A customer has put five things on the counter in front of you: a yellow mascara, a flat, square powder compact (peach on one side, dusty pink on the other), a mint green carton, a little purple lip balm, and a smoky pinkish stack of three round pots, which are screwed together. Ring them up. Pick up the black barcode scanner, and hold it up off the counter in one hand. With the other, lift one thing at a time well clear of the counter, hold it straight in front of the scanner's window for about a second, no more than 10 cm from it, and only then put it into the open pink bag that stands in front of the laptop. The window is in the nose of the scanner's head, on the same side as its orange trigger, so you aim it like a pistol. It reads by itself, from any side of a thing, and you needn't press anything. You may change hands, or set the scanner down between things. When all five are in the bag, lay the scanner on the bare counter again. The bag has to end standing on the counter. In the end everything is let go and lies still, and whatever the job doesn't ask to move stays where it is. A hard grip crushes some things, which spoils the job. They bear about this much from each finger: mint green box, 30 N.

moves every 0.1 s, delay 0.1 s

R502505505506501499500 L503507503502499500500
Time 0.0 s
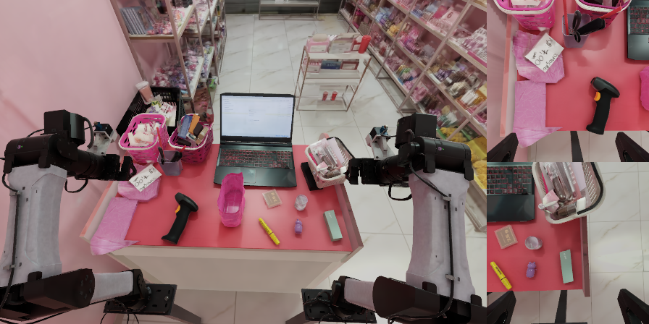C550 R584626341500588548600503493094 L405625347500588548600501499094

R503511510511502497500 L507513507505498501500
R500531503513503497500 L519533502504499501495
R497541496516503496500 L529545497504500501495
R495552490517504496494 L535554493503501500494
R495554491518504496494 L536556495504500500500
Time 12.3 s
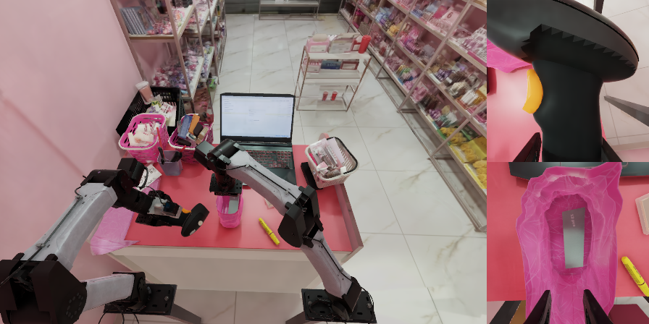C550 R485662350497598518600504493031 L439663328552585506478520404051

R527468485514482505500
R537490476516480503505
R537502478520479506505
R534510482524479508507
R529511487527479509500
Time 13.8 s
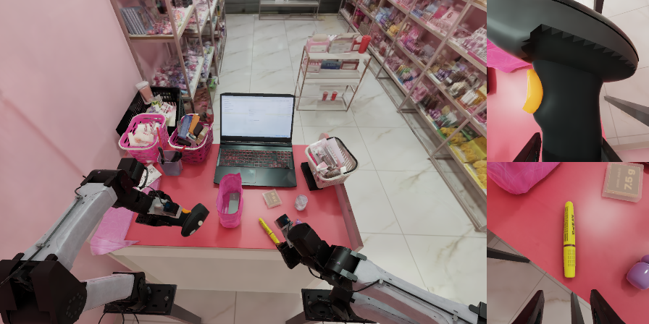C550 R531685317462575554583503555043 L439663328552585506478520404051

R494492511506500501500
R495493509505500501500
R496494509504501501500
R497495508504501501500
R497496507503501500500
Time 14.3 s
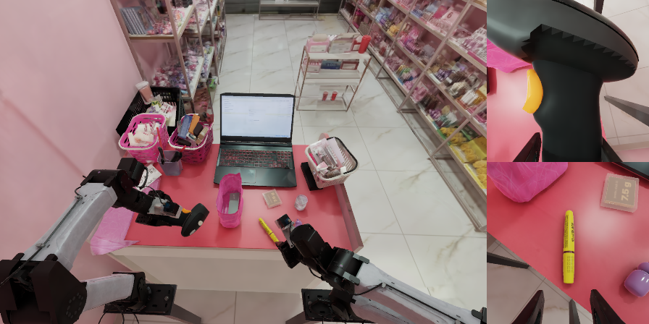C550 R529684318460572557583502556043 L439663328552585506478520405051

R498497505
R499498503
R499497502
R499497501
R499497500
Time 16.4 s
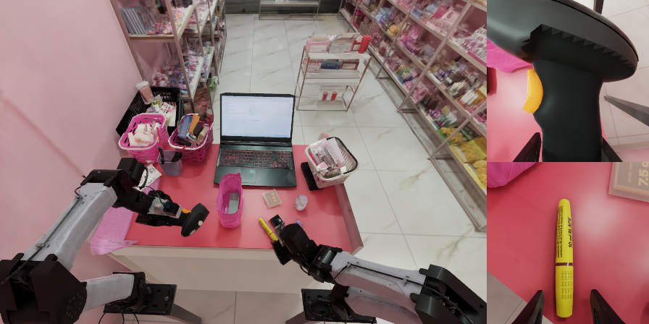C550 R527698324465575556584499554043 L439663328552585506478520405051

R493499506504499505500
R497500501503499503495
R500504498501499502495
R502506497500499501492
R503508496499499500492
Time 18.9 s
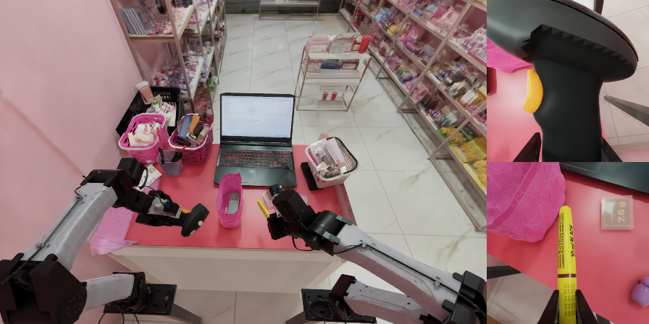C550 R517663330465582545592521532015 L439663328552585506478520405051

R467454511470525501500 L505496515500506500500
R459464516471525500500 L508494524500509500500
R454471518473524499500 L510494528500510500500
R453482519476521498500 L512493528500511499500
R456490518479518498500 L512493528500510499500
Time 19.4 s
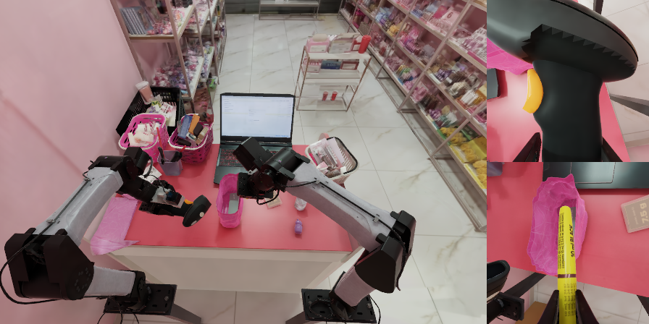C550 R494645344470591529595531499015 L441660338552585502470520407051

R468496512485513498500 L511494524500509499500
R477499508489510499500 L510495520499507499500
R493501497492506497500 L508498509499505499500
R501501492494504497500 L506499501498503499500
R507503488494502496500 L504501495498502499500
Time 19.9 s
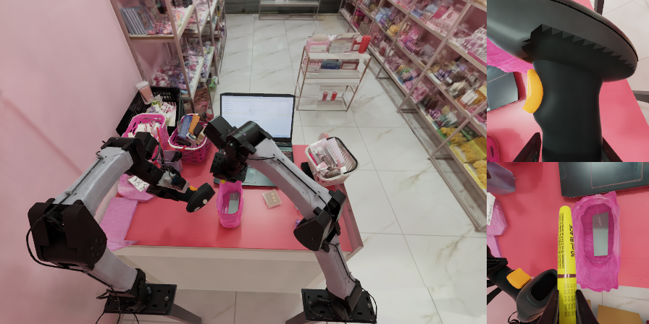C550 R482643351471593523593533485015 L443658348552585500464522409051

R506502490496501497500 L504500495
R504501492497501498500 L504500496
R502501494498501498500 L504500496
R502500495 L504501497
R501499496 L503500498
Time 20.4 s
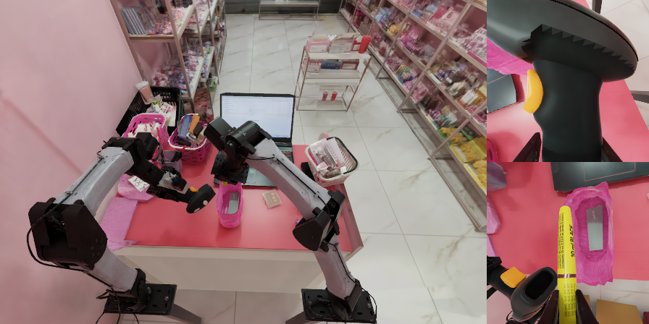C550 R483644349473594521594530483015 L443658347552585498463521410051

L502500499
R501503501
R500503501
R500502502
R500501502
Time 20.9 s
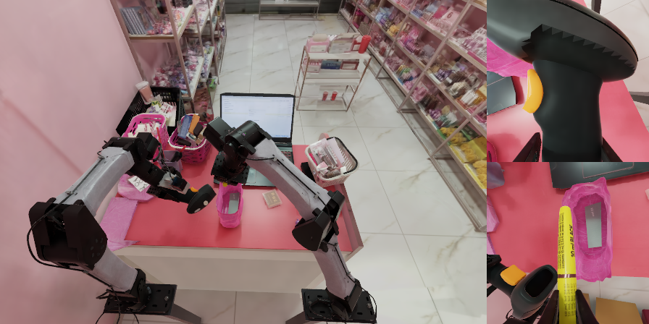C550 R483644348474595520594529482015 L444658347553585498463521410051

hold
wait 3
R496507505 L495503490500496500500
R491514509499500499500 L491505480500491501500
R489527510 L486508463500487501500
R490536509498500498500 L481504455502484501500
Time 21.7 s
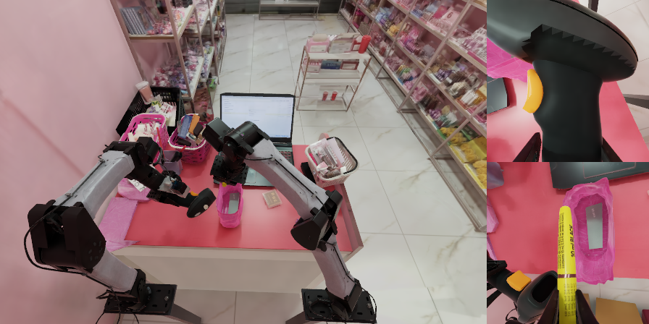C550 R481650350476595518595527482015 L442661337553585497468517407051

R493540504 L481502462504485501500
R491533504 L485502472504487501500
R490528503503500504500 L490503488503491501500
R490519502505500505500 L494504497501494501500
R490514502506500506500 L496503503501496501500
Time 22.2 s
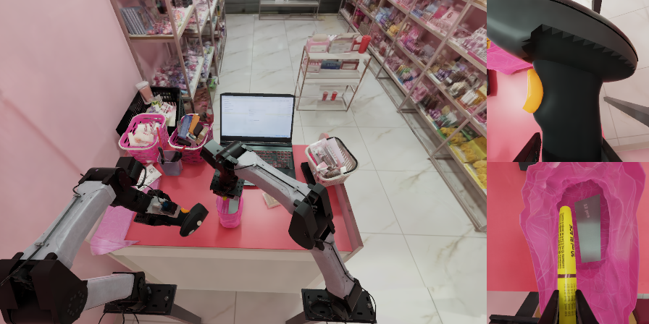C550 R481671349484598511596518480015 L438661327553584505478520405051

R493514502506500506500 L496503504501497501500
R496514502505500506500 L496503503501497501500
R497512503505501505500 L496503503501497501500
R497505503505501505500 L497503503501497501500
R497500503505501505500 L498501502
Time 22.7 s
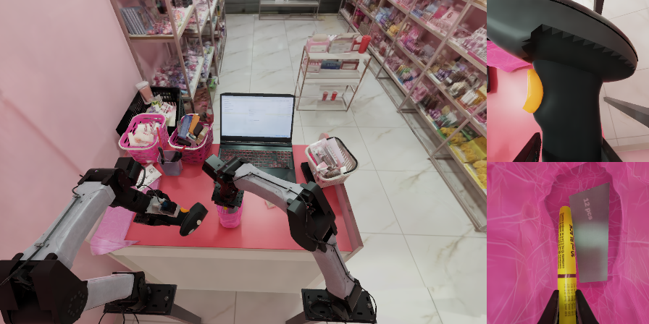C550 R481684348484598511596518481015 L438662328553584506480520404051

R498493502505500505500
R499491501503500504500
R500490500503500503514
R500490500502500502506
R501490499
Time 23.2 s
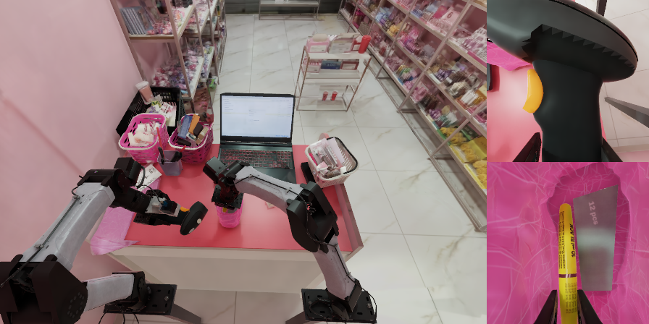C550 R480685349481597513596521481025 L438662328553584508481521404051

R501489499
R501490499
R501491499
R501494499
R509487494498500497500
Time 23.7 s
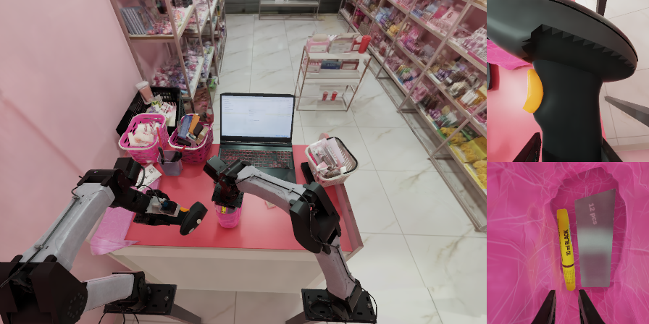C550 R480682349479597515595523481022 L437662328553585508481520404051

R517480488495500494500
R517460492497499495500
R513440499501498498500
R510426516511494502505
R512422528519491504505
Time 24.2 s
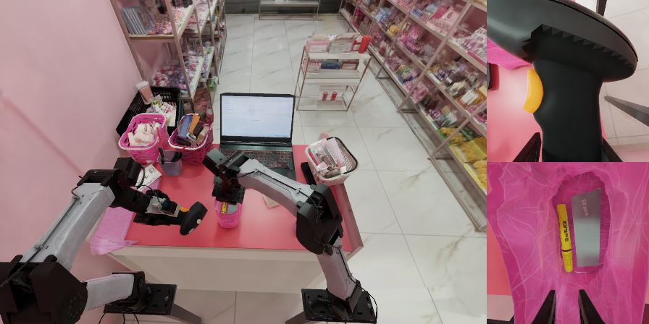C550 R481663350478596519596525485024 L437662328552585508481520404051

R538451529524488500520
R560479529526487495517
R571507527528487490526
R562514534532486491517
R553530532532486491526
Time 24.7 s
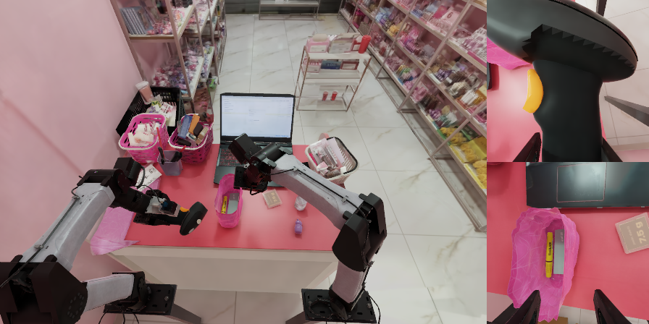C550 R505659355480590539598521502058 L437662328552585508481520404051

R550540528529487490517
R544545524527488490523
R537543524526489490514
R524530523522491493513
R516518522518493495506
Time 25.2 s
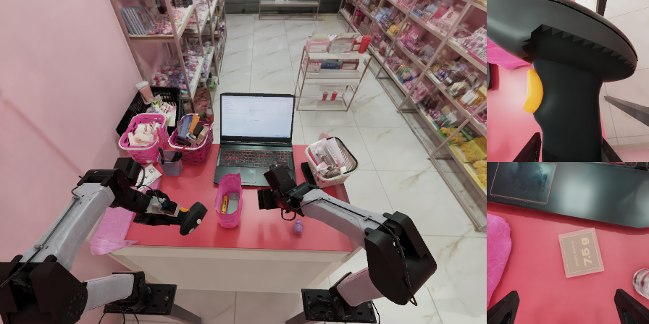C550 R527683355487583555598504517090 L437662328552585508481520404051

R504500523515495499500
R499493519512496500500
R496491515508498501500
R498493511506499501500
R499496508504499500500
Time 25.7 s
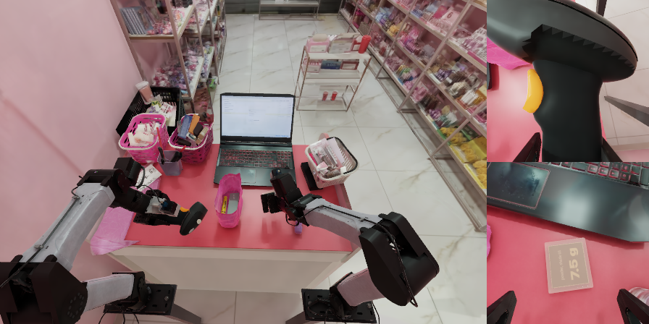C550 R528684359485576563598502521093 L437662328552585508481520404051

R500497507
R500498505
R501500504
R500501502
R500502501
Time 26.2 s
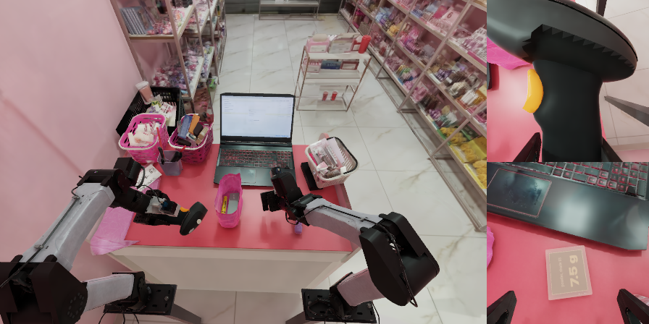C550 R528683361484574565597501522093 L437662328552585508481520404051

R500503500
R500503500
R500503500
R500503500
R500503500
R500502500
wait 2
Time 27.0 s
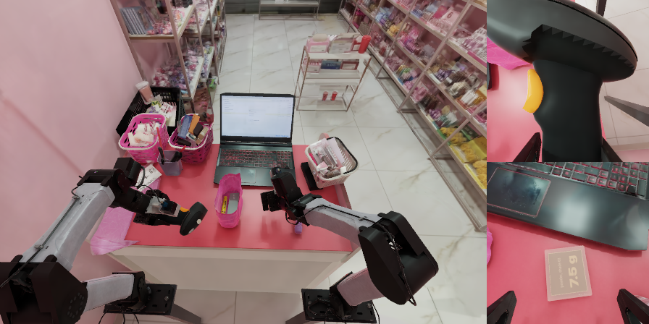C550 R528683361485575565597501522093 L437662328552585507481520404051

hold
R497508507501501501500
R495517514502501502500
R495530518501501502495
R497536518501502501495
R497530513501501501493
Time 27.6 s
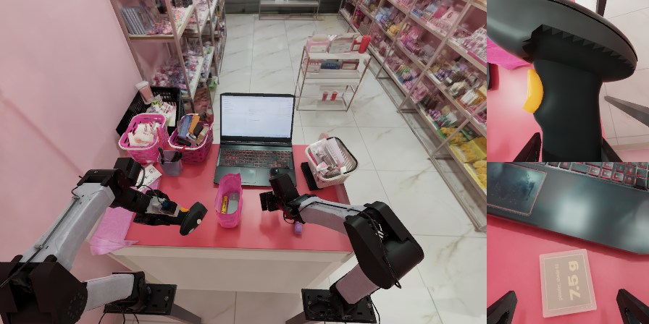C550 R528692365487576564598500521089 L437662328552585507481520404051

R497523509
R497509506502500502493
R498502504502500502495
R498500501501500501492
R498501499501499501492
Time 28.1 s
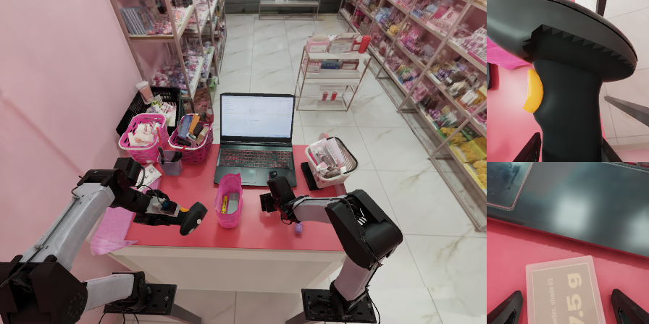C550 R527698368487575565598500520079 L437662328552585507481520404051

R499502499500499501492
R499502498500499501492
R500503498499499500492
R499502498499499500492
R499502498499500500492
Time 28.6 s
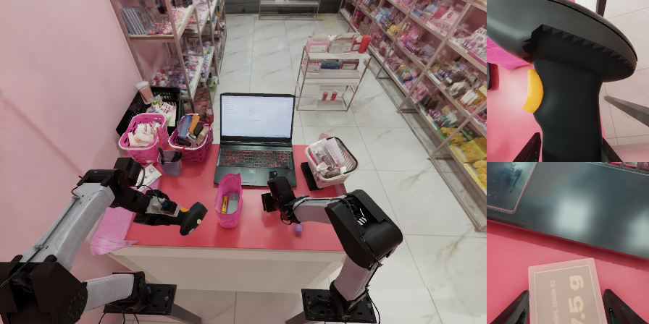C550 R527698368486574565598501520065 L437662328552585507481520404051

R500502498499500500492
R500502498499500500495
R500502498499500500495
R504500486493495494506
R509498474486491489500
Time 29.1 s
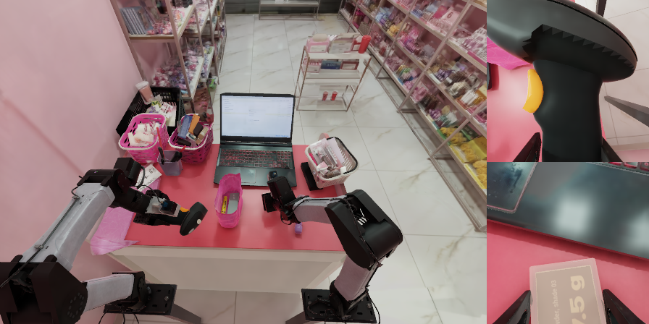C550 R527698368486575565598501520064 L437662328552585507481520404051

R509474474484482483500
R508450478483475480500
R497427485486470480500
R488414488489466481500
R478420481489463482500
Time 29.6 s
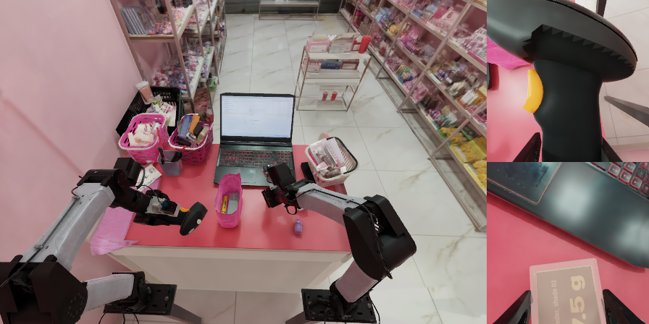C550 R526679367487585551588486545064 L437662328552585507481520404051

R472431472487461481500
R463446466486459481500
R459460465485459481500
R456473464485460482500 L504499508500505500500
R453477465486460484500 L509497516501510500500
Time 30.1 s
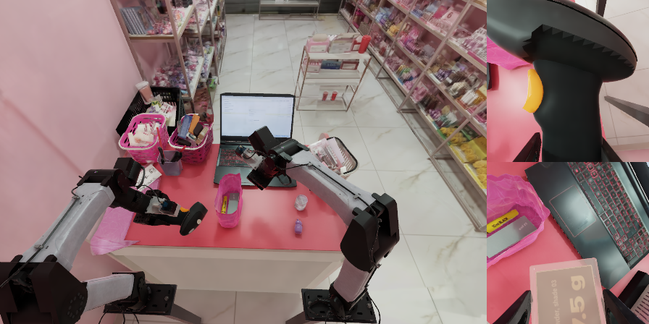C550 R507653365481591538553477582064 L437662328552585507480520404051

R451482468489464487500 L514494527500513500500
R450487471491467490500 L517491535502515500500
R462493475493475493500 L516491534502513500500
R472496480494481495500 L514492530502511499500
R490498483495489496500 L509495517501508499500
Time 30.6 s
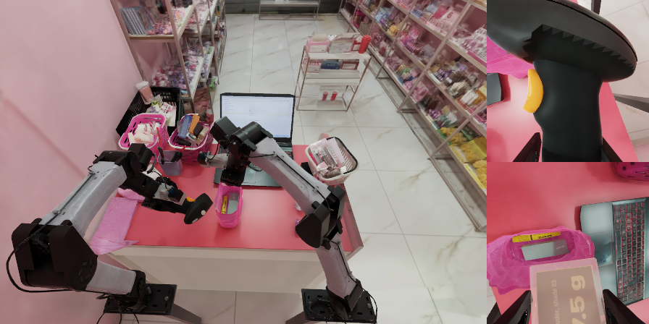C550 R484648360477594524516479596064 L442660340553585500467520408051

R500496486496494497500 L506497508500505500500
R505497486496497497500 L504498501499503500500
R503495489498497499500 L504498500
R501495491 L504498502
R501496492 L503498502
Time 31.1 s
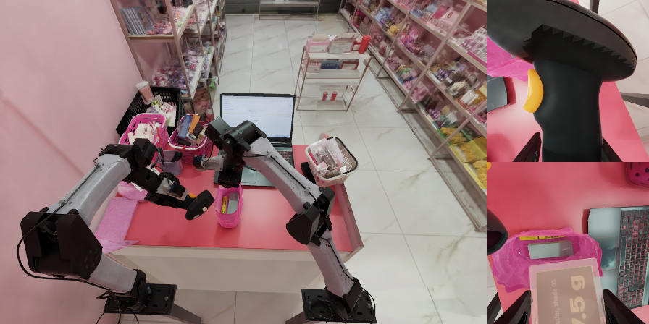C550 R483649359479595521512481597064 L443660342553585498464520409051

R501495492 L503499502
R501493494
R501493495
R502493497
R502493499
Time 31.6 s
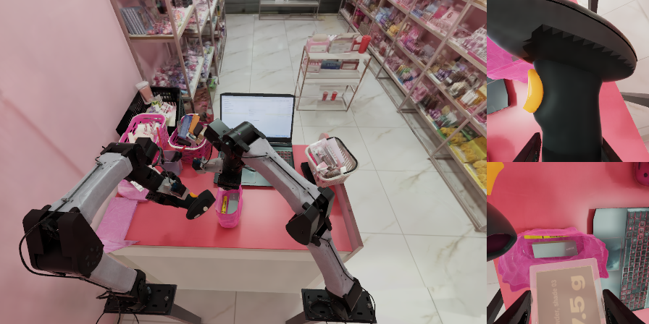C550 R483649357479596519510482598064 L443659342553585497463520409051

R502493499
R501495500
hold
hold
R500502501
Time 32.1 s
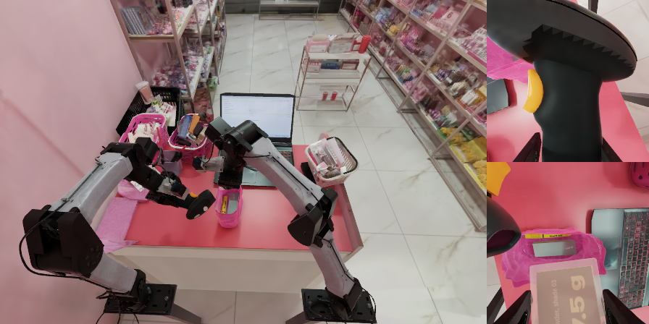C550 R484647356478595520510482598064 L443659342553585497463520409051

R500502501
R500502501
hold
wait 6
R495508503498504499500 L497501489501495498500
R492516505496506498500 L494503478501491496500
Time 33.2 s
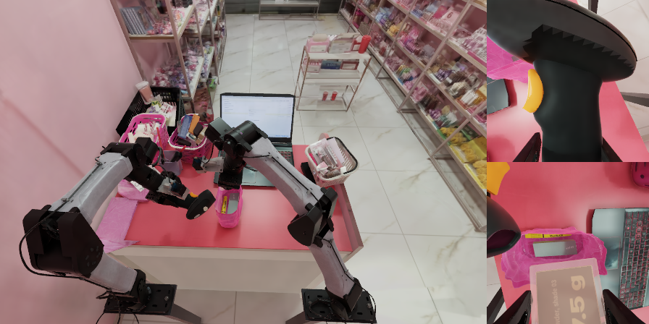C550 R483647357477595521511481598064 L443660341553585497464520409051

R495526502494506496500 L492505468501489496500
R501540496490505491500 L491501468502488495500
R503546494489503490500 L495499482502491496500
R498540499491503492500 L498500493501494496500
R495544501492502492500 L501501500500496497500
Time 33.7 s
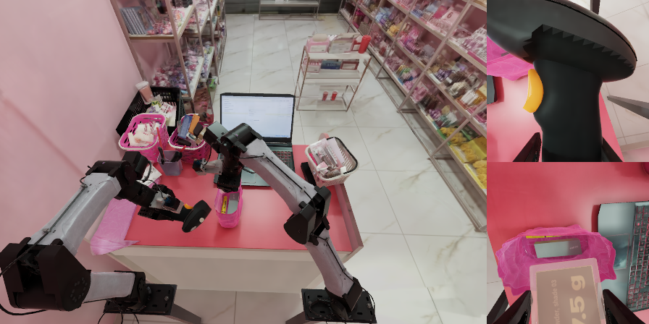C550 R483655357484598515514487598064 L441660331554584503472522407051

R494549502491502491500 L501502501500497497500
R496555499490501490500 L501502500500497498500
R497558497490501490500 L501503500500497498500
R497557496490501490500 L500502500500497498500
R496555497491501490500
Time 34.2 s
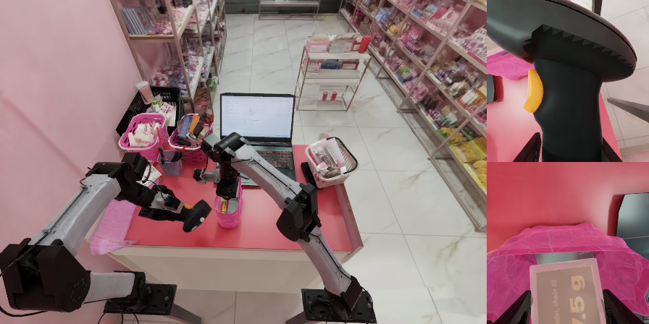C550 R483670357492599507513494599064 L441662331555583503474521406051

R496548498492501492500 L500497501
R498540498493501493500 L501498500
R499525498496502495500
R499516498497502497500
R499512498497502497514
